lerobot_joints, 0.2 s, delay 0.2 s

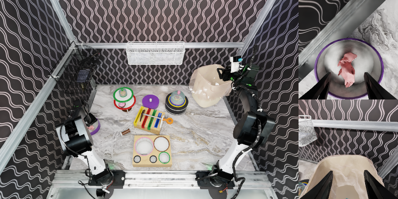R joints -19 110 101 -3 -35 -7, 565 -406 330, 95 26 -18, 27 -96 0, 61. L joints 28 101 66 -41 -4 -20, 314 483 46, 17 18 -97, 74 -67 0, 65. Camera -130 56 870, 63 1 -77, 1 -100 -1
{"right_j1.pos": -18.9, "right_j2.pos": 110.2, "right_j3.pos": 100.8, "right_j4.pos": -3.5, "right_j5.pos": -34.8, "right_j6.pos": -7.5, "right_grip.pos": 66, "left_j1.pos": 28.0, "left_j2.pos": 101.4, "left_j3.pos": 65.9, "left_j4.pos": -40.7, "left_j5.pos": -4.1, "left_j6.pos": -20.0, "left_grip.pos": 71}

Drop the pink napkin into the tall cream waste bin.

{"right_j1.pos": -18.9, "right_j2.pos": 110.2, "right_j3.pos": 100.8, "right_j4.pos": -3.5, "right_j5.pos": -34.8, "right_j6.pos": -7.5, "right_grip.pos": 68, "left_j1.pos": 28.5, "left_j2.pos": 103.8, "left_j3.pos": 63.4, "left_j4.pos": -35.0, "left_j5.pos": -4.0, "left_j6.pos": -18.6, "left_grip.pos": 70}
